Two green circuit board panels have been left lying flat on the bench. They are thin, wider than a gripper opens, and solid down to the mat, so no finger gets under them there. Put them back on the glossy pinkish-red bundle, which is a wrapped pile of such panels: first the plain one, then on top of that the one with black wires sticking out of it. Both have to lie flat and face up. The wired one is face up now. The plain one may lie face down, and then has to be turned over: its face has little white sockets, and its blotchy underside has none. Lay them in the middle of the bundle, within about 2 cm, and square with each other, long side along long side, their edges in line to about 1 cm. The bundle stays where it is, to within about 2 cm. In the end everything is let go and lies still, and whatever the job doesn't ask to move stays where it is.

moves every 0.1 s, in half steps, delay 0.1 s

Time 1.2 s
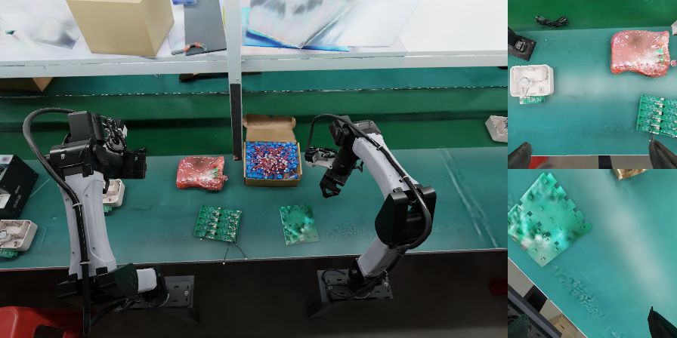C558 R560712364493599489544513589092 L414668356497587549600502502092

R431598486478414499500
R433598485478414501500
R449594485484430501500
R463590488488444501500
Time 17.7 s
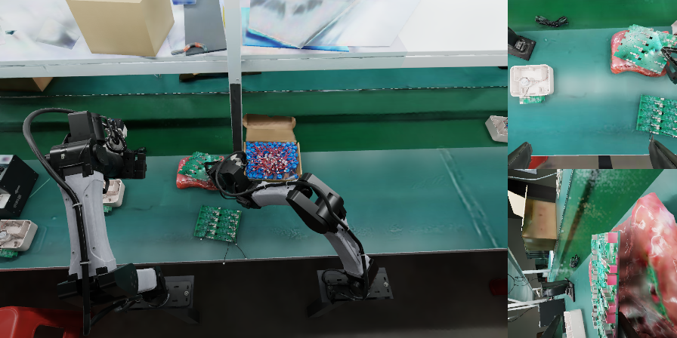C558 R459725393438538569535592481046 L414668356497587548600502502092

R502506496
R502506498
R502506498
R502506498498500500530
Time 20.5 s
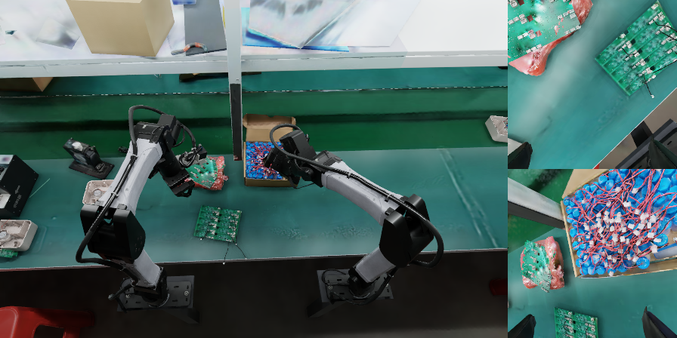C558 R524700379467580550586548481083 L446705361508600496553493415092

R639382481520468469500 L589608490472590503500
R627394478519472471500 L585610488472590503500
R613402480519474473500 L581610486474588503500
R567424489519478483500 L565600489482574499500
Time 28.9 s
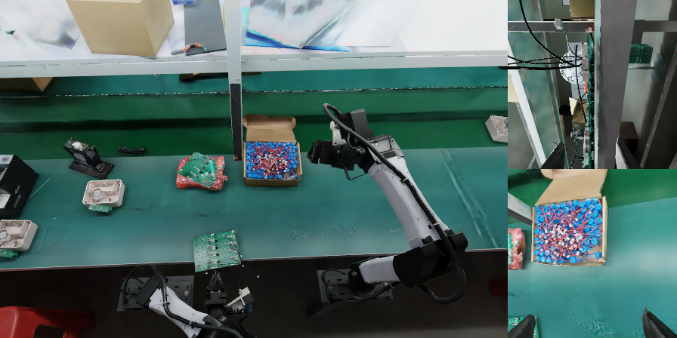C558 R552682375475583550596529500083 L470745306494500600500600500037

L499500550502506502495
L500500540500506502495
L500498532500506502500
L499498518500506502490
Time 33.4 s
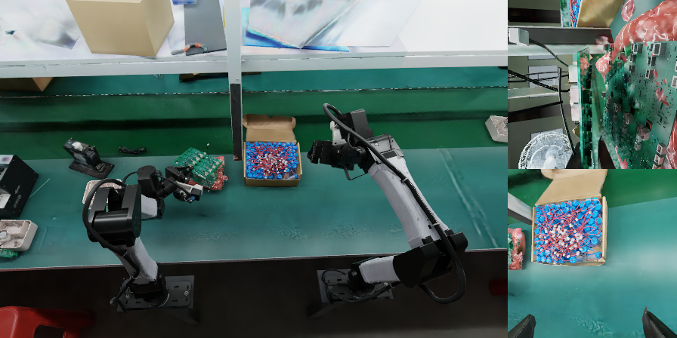C558 R552682375475583550596529500083 L445724392558530576487595473011

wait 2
L506510498500496500490
L514520495500492500490
L512530493498492500490
L501542488490490497490
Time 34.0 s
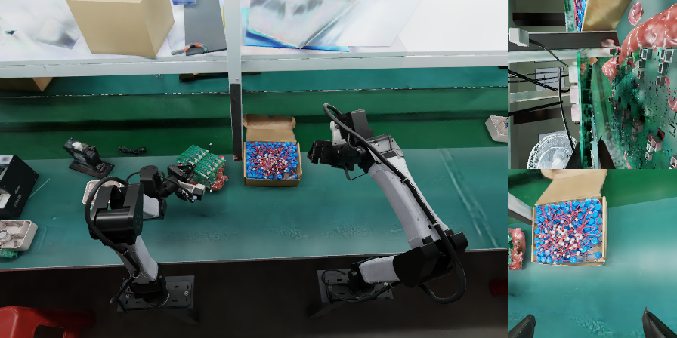C558 R552682375475583550596529500083 L448723393558526577485597478011

L491538490488488497490
L491526490490490497490
L490518492492492498514
L493516490492492498507
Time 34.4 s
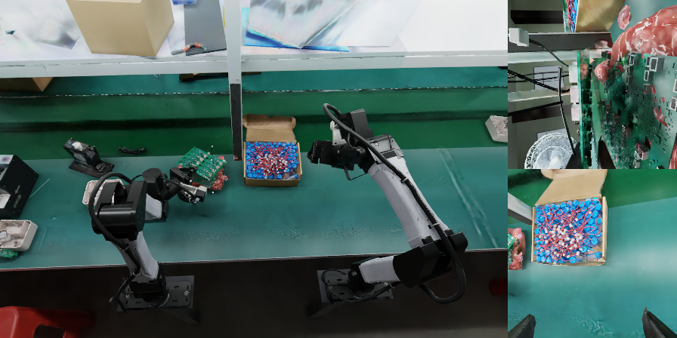C558 R552682375475583550596529500083 L448726393557527577486596477011

L493518490492492498500
L493518490492492498500
L492514492492494500500
L494510496494496500500
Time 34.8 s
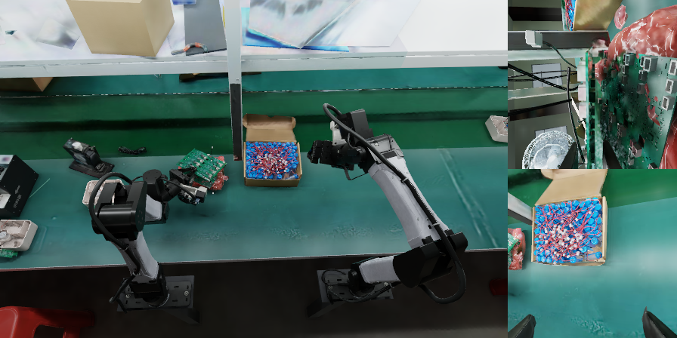C558 R552682375475583550596529500083 L448727392556528578487596475018

L496506498
L498502498498498500509
L500500498498500500509
L500500498500500500505
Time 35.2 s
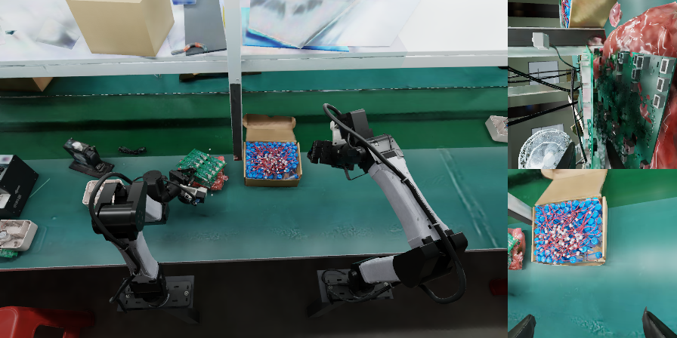C558 R552682375475583550596529500083 L447728391554530578487595472026

hold
L500496500
L500494502
L500494502502502500511
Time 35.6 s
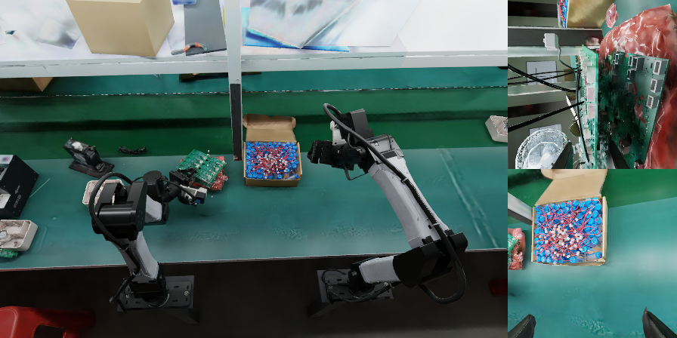C558 R552682375475583550596529500083 L447729391554531578487595472026

L500494502502502500511
L500494502502502500506
L500494502
L502494502
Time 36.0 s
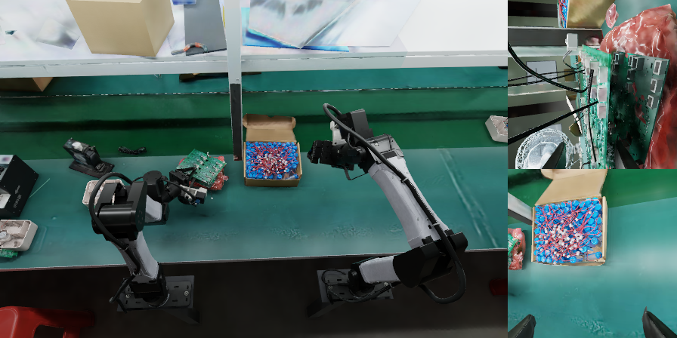C558 R552682375475583550596529500083 L447729391555530578487595472037

L502494502
L496494492
L489492483
L481492471
L474494463
L474496459
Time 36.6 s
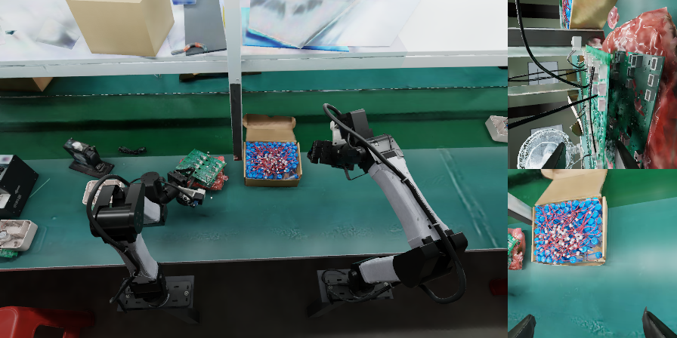C558 R552682375475583550596529500083 L446727389555529578488595472037

L476496459
L480484463500500500500
L484472469
L475444483485484485500
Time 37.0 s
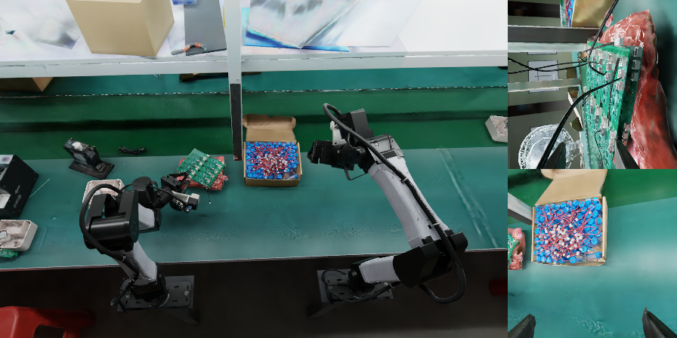C558 R552682375475583550596529500083 L442725384555530578489595472037

L462422494469470470500
L452404508462454460500
L441392523460442456500
L437402519456436456500
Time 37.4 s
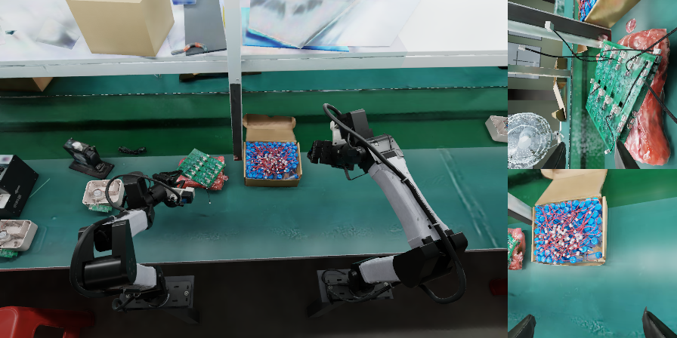C558 R552682375475583550596529500083 L438715380550538578506588453037

L433410515452432456500
L435418509458434462500
L438422505464436466500
L454448506479452479500
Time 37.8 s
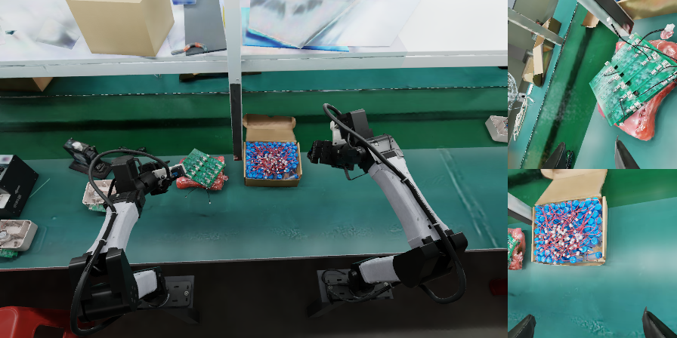C558 R552682375475583550596529500083 L431702379537552577539567436037

L465470510493468490500
L476490507496480496500
L482496505496488498500
L486494505498490500500
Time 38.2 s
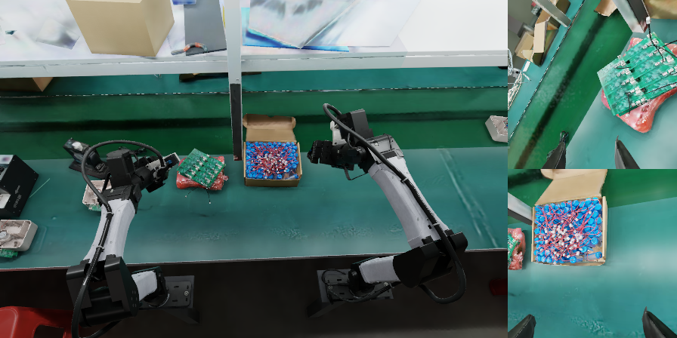C558 R552682375475583550596529500083 L428698380529555578552559439037

L486492507500492500500
L488492505500494502500
L492496504
L496500502
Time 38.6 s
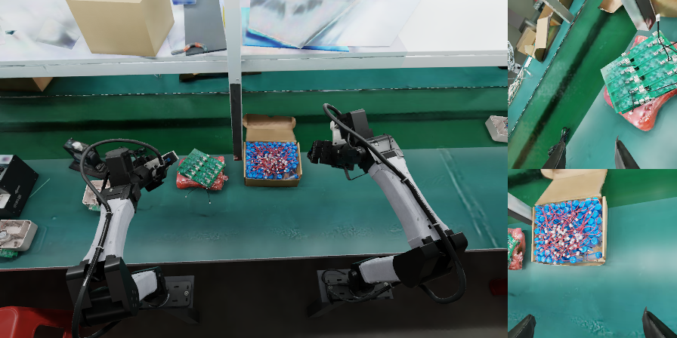C558 R552682375475583550596529500083 L426697380527555579554560441037

hold
hold
hold
hold
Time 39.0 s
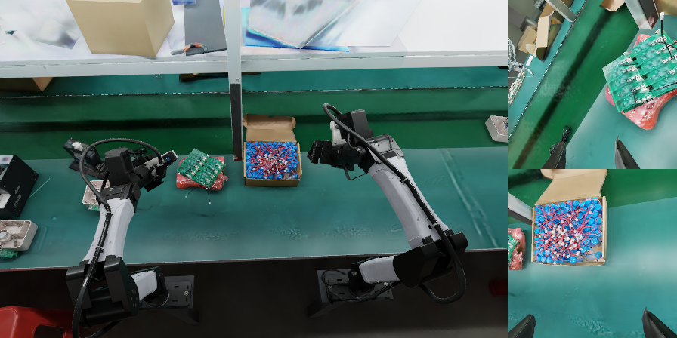C558 R552682375475583550596529500083 L426697380526555579554560441037

hold
hold
hold
hold
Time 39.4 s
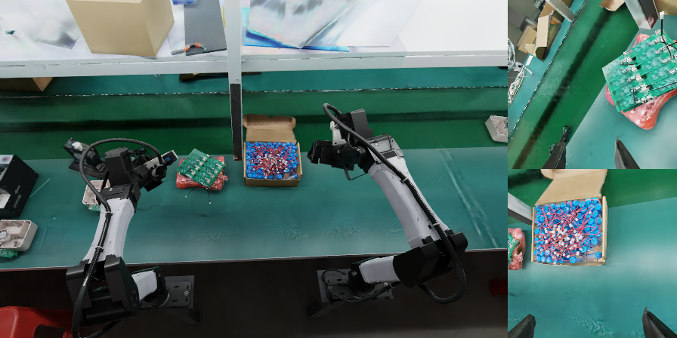C558 R552682375475583550596529500083 L426697380526555579554560441037

hold
hold
hold
hold
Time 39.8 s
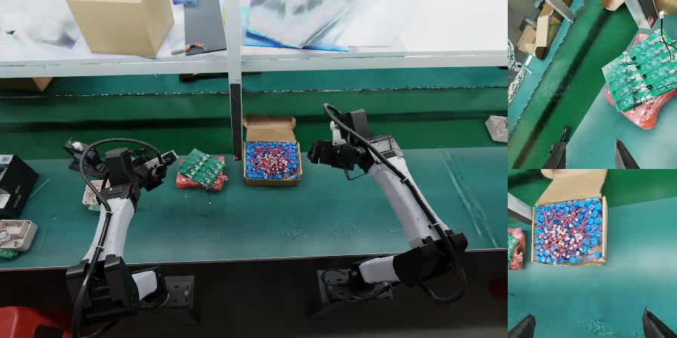C558 R552682375475583550596529500083 L426697380526555579554560441037

hold
hold
hold
hold
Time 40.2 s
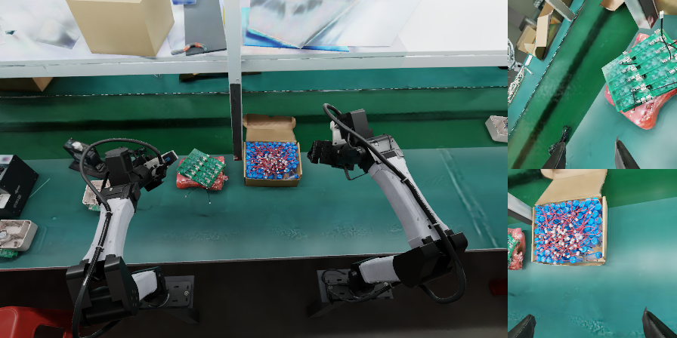C558 R552682375475583550596529500083 L426697380526555579554560441037

done
